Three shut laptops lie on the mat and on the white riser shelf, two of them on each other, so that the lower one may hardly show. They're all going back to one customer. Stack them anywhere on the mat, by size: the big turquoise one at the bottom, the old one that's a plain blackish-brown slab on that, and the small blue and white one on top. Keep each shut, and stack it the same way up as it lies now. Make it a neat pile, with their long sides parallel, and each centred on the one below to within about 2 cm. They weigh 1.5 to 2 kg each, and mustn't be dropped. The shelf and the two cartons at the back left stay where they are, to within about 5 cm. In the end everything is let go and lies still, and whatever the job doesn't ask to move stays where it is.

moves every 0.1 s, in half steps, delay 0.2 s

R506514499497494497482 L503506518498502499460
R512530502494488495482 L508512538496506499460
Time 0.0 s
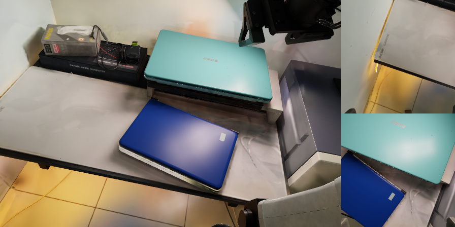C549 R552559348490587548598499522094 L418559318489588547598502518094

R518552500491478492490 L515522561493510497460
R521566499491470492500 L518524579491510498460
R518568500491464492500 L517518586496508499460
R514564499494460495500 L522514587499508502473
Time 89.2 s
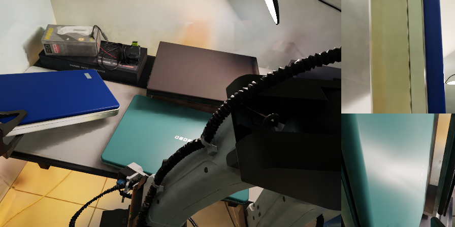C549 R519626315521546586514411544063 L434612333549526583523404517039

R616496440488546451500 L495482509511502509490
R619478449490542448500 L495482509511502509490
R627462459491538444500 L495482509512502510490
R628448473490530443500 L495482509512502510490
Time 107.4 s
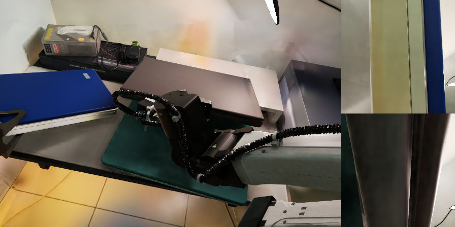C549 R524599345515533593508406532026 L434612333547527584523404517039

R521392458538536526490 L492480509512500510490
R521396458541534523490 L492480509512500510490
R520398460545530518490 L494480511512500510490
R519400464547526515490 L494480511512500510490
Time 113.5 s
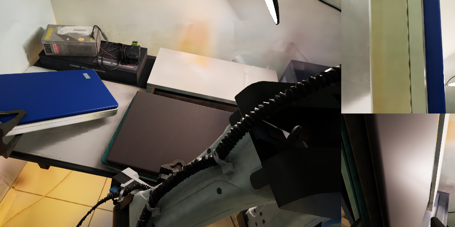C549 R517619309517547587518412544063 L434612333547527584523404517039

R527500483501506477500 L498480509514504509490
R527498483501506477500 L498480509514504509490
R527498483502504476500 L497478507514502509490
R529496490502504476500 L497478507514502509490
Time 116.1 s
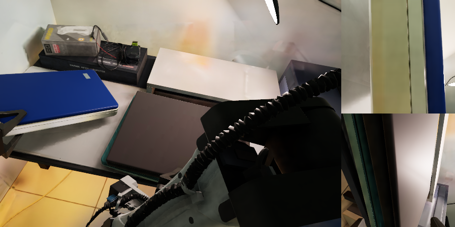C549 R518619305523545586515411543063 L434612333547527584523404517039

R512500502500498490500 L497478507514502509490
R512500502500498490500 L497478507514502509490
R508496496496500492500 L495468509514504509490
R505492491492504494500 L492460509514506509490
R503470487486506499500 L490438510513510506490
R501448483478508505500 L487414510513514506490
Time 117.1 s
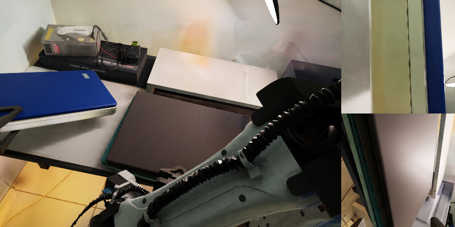C549 R517607302522561576526421555070 L430604335550528582523404519039

R542450521464524491517 L573424467514552483490
R539468522462528492500 L592432456509558474490
R535476523462530500500 L600430453511560468490
R528478523461530507500 L606422452510562462490
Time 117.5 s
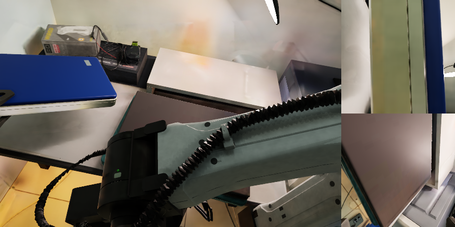C549 R521598306532571563534429562093 L433599334559527576524404515039

R525476523462530515500 L607414451514560455490
R522474523464530519500 L607408451513558446490
R524470525466528526500 L615414447511556445490
R524468525469528529500 L623418448510556446490
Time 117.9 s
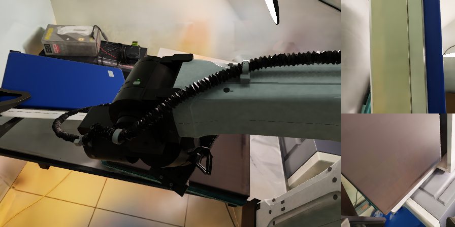C549 R526595312540582542552443563093 L443598332571532563532406512039

R527464527471526533500 L627422451511554455490
R526462529475524537500 L628426454512552463490
R528460533480522540500 L627432459512546469490
R529456534485520544500 L622440458513540477490
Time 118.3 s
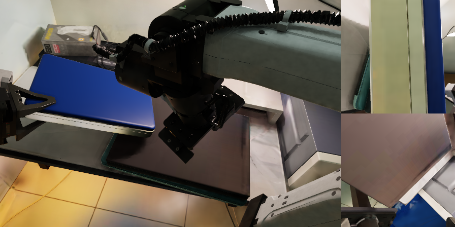C549 R531590319534592522572460556093 L457597330580533550534406507039

R534452538494518549500 L614446464514532483490
R537448540501516550500 L606450478513526490490
R540446540509514549500 L594454489515518494490
R539444544519510546500 L584456499518512497490
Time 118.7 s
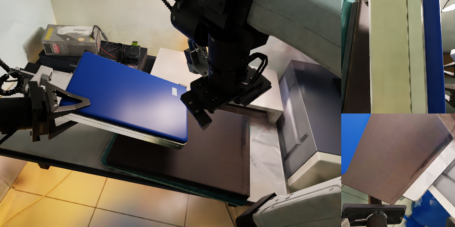C549 R540584325518598511588479542093 L475594327588528538532405497039

R522454536521502538500 L560458502518506497490
R524452537529500534500 L556454507521502496490
R530446542536502532500 L557450513525502497490
R533444545538504529500 L553450517527500499490
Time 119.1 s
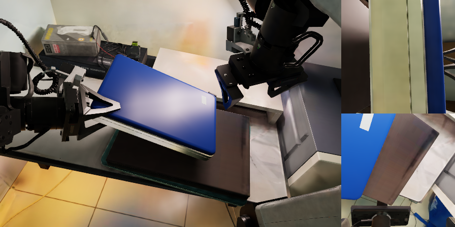C549 R550578329503599513596494529093 L489593325591528530531405494039

R542438547545504524500 L561448516528502497490
R545434547549502522500 L566444520529502496490
R539436547550500518500 L560444528531498494490
R532440546548496511500 L559444535532496492490
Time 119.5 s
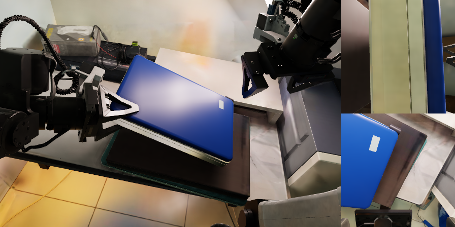C549 R558574331495598520598501519093 L497592323592529526532406492039

R520446545545492505500 L557440544533494491490
R510454542539490503500 L541444548535490492490
R506460541536492501500 L525444551538488492490
R498462537533490498500 L513442554539486490490
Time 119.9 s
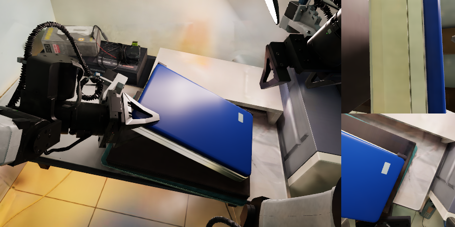C549 R563570332491595529599505515093 L506595320593530519532406492039

R498464537533492498500 L507444555540486489490
R499466536530492498500 L504458552535484492490
R499466536530492498500 L502476545528484494490
R499466536530494498500 L494502536514482501490
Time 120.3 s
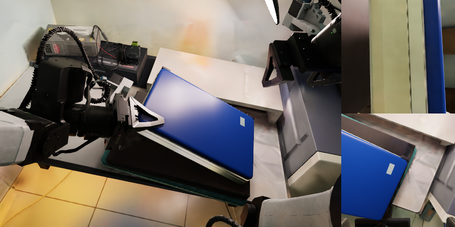C549 R563570332490595530599505516093 L507597322593531520533406492039

R501466537530494498500 L492520529505480504490
R501466537530494498500 L489522527502480507490
R501466537530494498500 L487534523495478509490
R502466535530494498500 L484546520491478511490
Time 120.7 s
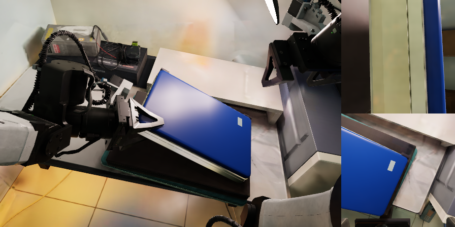C549 R563570332490595530598505517093 L507599323593532521534406494039

R502468535528494497500 L482554519489476514490
R502470533527496496500 L480562518485476516490
R503474531524496496500 L479566516480476518490
R503474531523496498500 L477570515479474519490
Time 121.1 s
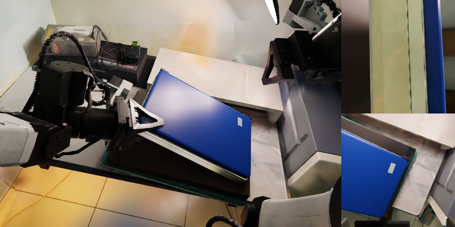C549 R563569333489594533598505518093 L507600323593531521533406493039

R502476530523496498500 L479572514478476518490
R502476530523496498500 L478574511476476519490
R502476530523496498500 L478574511476476519490
R503476528521496496500 L477574512476476519490
R503476528521496496500 L477574512476476519490
R503476528521496496500 L477574512476476519490
R503476528521496496500 L477574512476476519490
R503476528521496496500 L477572512478476518490
R503478525520498498500 L479568514479476519490
R502484520514498499500 L480566512479476519490
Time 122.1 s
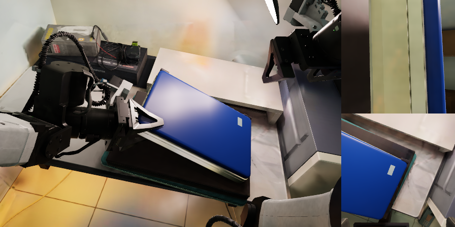C549 R563568334489593536598504519093 L507600323593531521533406493039

R501490514508498499500 L481564513480476518490
R501496511 L481562513480476518490
R502498510 L481560513480478518490
R502498510 L481558513483478517490
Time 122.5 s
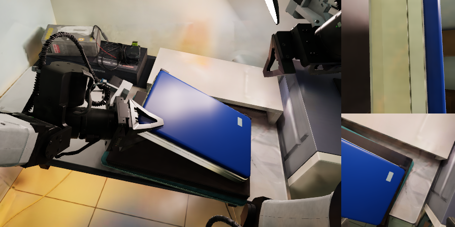C549 R563566335490591540598502520093 L507600323593531521533406493039

R501498508 L481558513482478516490
R502498507 L481558513483478517490
R502500507 L483558515482478516490
R502500507 L481558513482478516490
R502500507 L481558513482478516490
R502500507 L481558513483478517490
R502500507 L483558515483478517490
R502500507 L483558515482478516490
R502500504 L481558513482478516490
L481558513483478517490
L483558515483478517490
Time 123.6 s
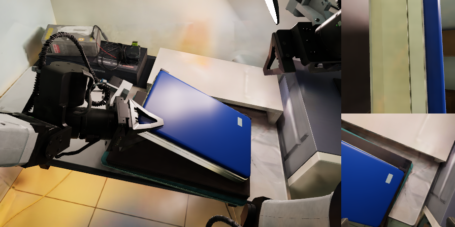C549 R563565336490590541598502520093 L507600323593531521533406493039

L483558515482478516490
L479562516482476516490
L475566518480474515490
L471572520480472512490
L468576523478472508490
L465578523478470505490
L464578525478470505490
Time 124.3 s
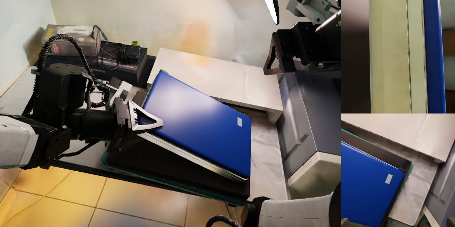C549 R563565336490590542598502520093 L506601323594528521530405494039

L467572525477470509490
L467570525478470508490
L467570525477470507490
L467570525478470505490
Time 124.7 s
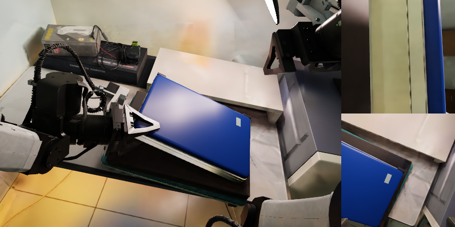C549 R563565336490590542598502520093 L505603323595524520526404494039

L469568526478470505490
L470566524479470504490
L470564527479470504490
L471560526479470504490
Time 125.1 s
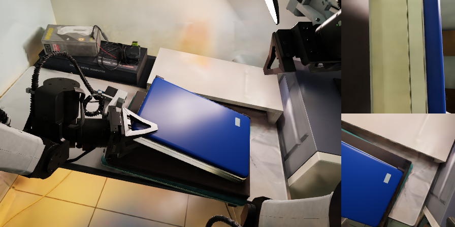C549 R563565336490590542598502520093 L505606323596520520522402495039

L473554527481470505490
L474550525481470508490
L477544525482470509490
L477542525484470510490
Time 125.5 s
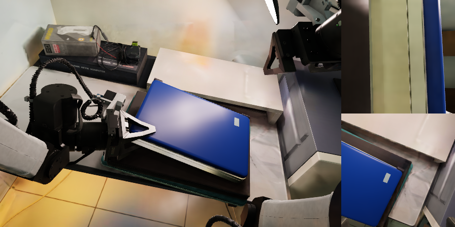C549 R563565336490590542598502520093 L504607323596518520519402496039

L477542525485472509490
L477542525485472509490
L477540525487472510490
L477540525486472511490
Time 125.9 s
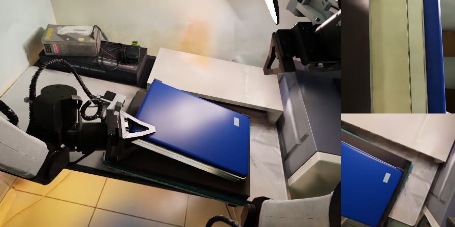C549 R563565336490590541598502520093 L504607323596517520518402497039

L477540525486472511490
L477540525486472511490
L477540525486472511490
L477540525486472511490
L477540525486472511490
L477540525486472511490
L479538526487472510490
L479538526487472510490
L480538528486472511490
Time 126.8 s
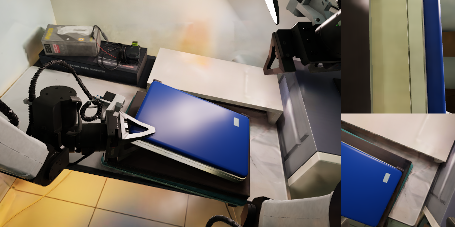C549 R563565336490590541598502520093 L504607323596517520518402497039

L480536528486474511490
L479536529486474511490
L480536528486474511490
L480536528486474511490
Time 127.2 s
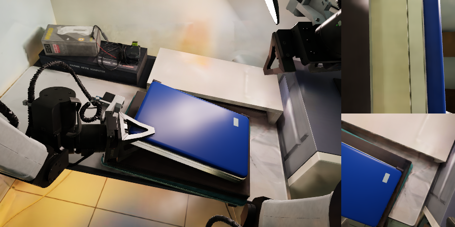C549 R563565336490590541598502520093 L504608323596517521518402497039

L480536528486474511490
L480536528486474511490
L483536527484476513534
L486536527483476517534
L490536522480482525530
L497524516482490529500
L503512515485494531500
L507510513486496533500
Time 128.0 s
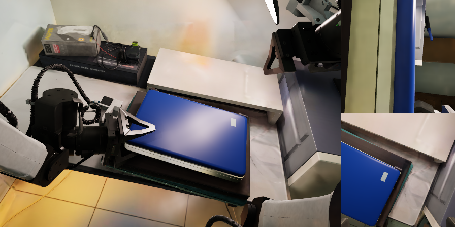C549 R563565336490590541598502520093 L503612324594527522526404507073

L497532503482494535500
L488552493475492537500
L477568481472490534500
L464586471465488533500
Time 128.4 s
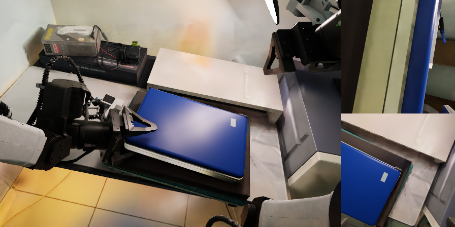C549 R563565336490590541598502520093 L503613324591536520535407511073

L452584466466488529500
L445582463464488528500
L436582458460488527500
L434580454460488527500
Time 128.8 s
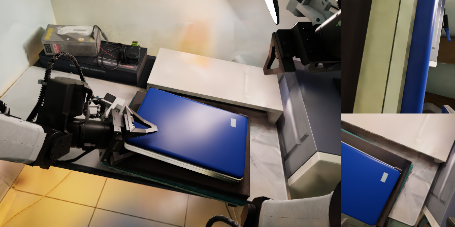C549 R563565336490590541598502520093 L501613324590538520537407508073

L435580450460490524500
L436578445458490523500
L438576440458492520500
L441576436456494519500
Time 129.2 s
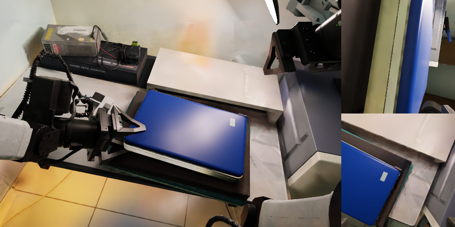C549 R563565336490590541598502520093 L494613324590539522538408508072

L442564432455494520500
L444550429454494522500
L443528428453492526500
L439506430453490529500
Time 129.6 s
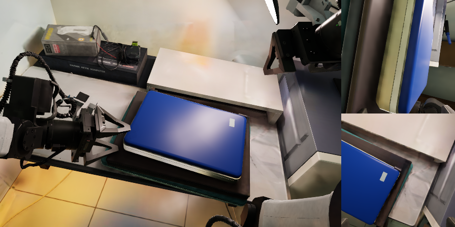C549 R563565336490590541598502520093 L486613322588540524539409510072

L439472445463490529500
L440452451472490528500
L442450450473490527500
L445454447471490526500
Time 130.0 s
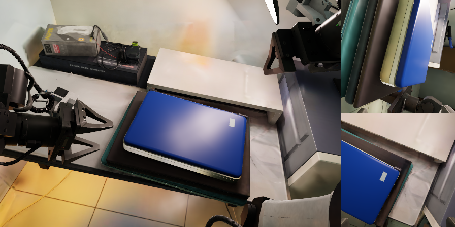C549 R563565336490590541598502520093 L476601322583547531545412511072

L456470449471492520500
L468482454473494517500
L484510451469496513500
L492526452466498511500
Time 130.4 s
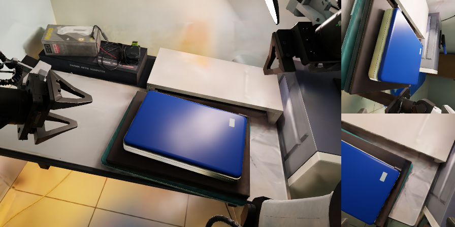C549 R563565336490590541598502520093 L469589322579549538550414508072

L497536456464498509500
L496536461467498509500
L496534463467496509500
L495534465467496509500
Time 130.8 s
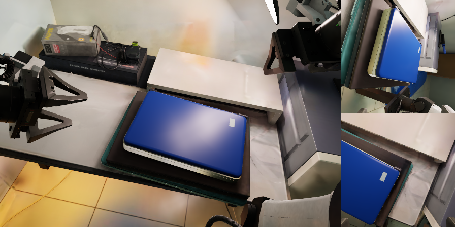C549 R563565336490590541598502520093 L469588321579550537550414508072

L495534465467496509500
L495532465467496509500
L495532465467496509500
L497532466468496510500
L497532466468496510500
L497532466470496509500
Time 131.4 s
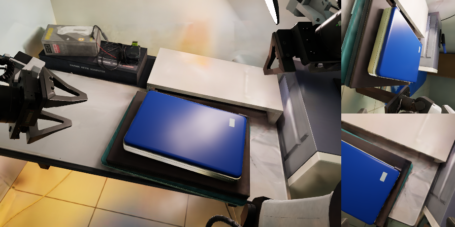C549 R563565336490590541598502520093 L469588321579550537550414509072

L497532466470496509500
L497532466470496509500
L497532466468496508500
L497532466468496508500
L497532466468496508500
L497532466468496508500
L497532466468496508500
L498530467470498509500
L500526469472498506500
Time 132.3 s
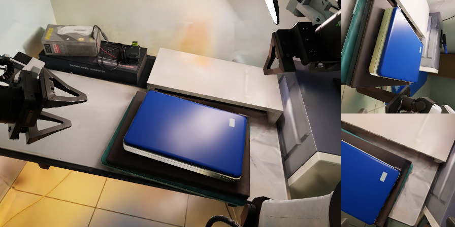C549 R563565336490590541598502520093 L468589320578552536552415511072

L503522471476500504500
L504522473477500499500
L504520473479502501500
L506518474480502499500
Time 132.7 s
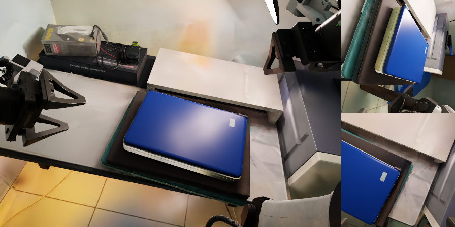C549 R563565336490590541598502520093 L468590320576555536554417514072

L506518474480502499500
L506518474480500499500
L506518474480500499500
L506518474480500499500
